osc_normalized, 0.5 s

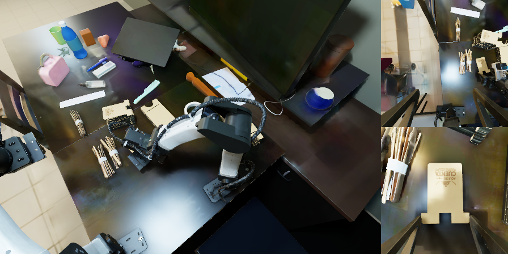R 275 -3 20, 46 13 -88, 27 -96 0, 88. L 273 278 303, 47 0 -89, 3 -100 2, 94. Camera -111 23 767, 45 -29 -85, -53 -85 1

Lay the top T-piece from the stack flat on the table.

[-0.004, -0.002, -0.026, -0.001, 0.003, -0.001, -1.00, 0.000, 0.000, 0.000, 0.000, 0.000, 0.000, -1.00]
